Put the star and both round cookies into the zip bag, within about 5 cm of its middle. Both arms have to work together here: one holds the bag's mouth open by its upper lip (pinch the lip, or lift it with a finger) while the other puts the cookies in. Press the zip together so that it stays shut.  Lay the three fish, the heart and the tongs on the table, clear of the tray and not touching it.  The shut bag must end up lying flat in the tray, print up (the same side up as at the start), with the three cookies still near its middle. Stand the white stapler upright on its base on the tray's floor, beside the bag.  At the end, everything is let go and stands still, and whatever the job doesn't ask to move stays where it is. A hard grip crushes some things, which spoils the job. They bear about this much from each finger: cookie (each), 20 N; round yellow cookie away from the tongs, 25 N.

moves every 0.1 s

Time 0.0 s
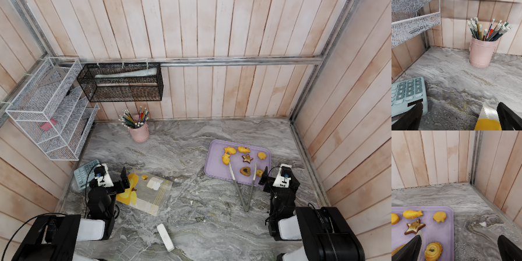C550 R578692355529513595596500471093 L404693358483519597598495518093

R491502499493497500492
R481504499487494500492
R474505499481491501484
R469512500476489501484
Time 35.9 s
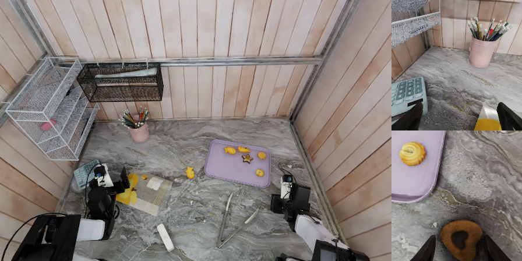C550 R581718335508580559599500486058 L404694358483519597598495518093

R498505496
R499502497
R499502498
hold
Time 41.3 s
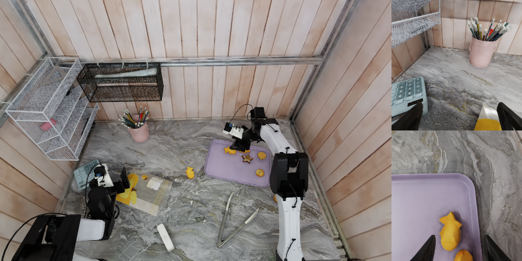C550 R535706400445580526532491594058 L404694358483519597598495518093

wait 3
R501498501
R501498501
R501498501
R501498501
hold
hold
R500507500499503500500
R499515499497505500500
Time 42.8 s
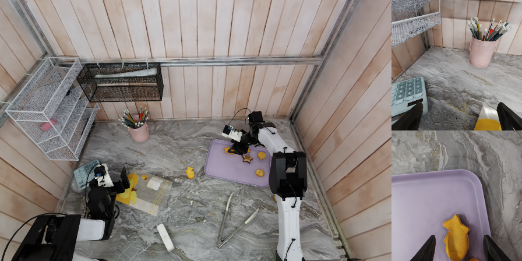C550 R534712399445580525538497593058 L404694358483519597598495518093

R501528499494506498500
R502528497494504498500
R502525496495503498495
R502519496496503498495
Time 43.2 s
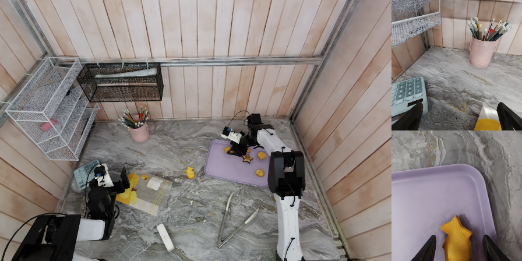C550 R534716399445580524539499592055 L404694358483519597598495518093

R502515497497503498494
R502514497497503498494
R502514496497502498494
R502514496497502498494
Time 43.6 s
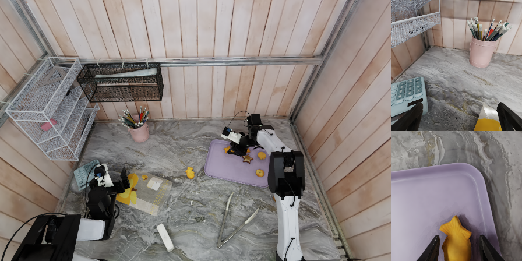C550 R534716399446580524540499592048 L404694358483519597598495518093

R502512496497502498494
R501509498498502498494
R500505500499501499494
R500502500499500500494
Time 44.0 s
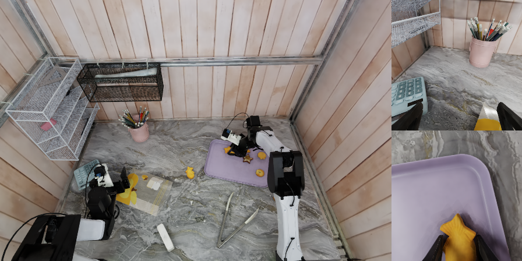C550 R534719399448582523542501591040 L404694358483519597598495518093

R500501500500500500494
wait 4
R500491502502500500500
R500482503504500500500
R500469505507500500500
R500457507509500501500
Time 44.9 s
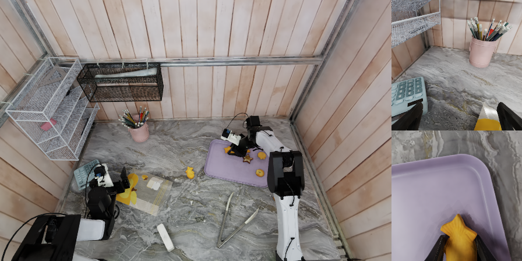C550 R534719399448582524542501591036 L404694358483519597598495518093

R500451507510500501500
R500447508511500501500
R500454507510500501500
R500464505508500501500
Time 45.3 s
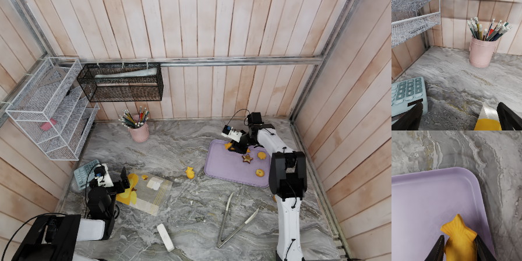C550 R534713400447580528542496591036 L404694358483519597598495518093

R500471504506500501500
R500474503505500501500
R500474503505500501500
R500474503505500500500
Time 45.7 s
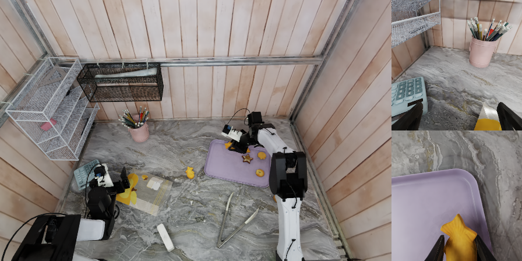C550 R534711400447580529542495591036 L404694358483519597598495518093

R500476503505499500500
R500481502504500500500
R500490501
R500498501
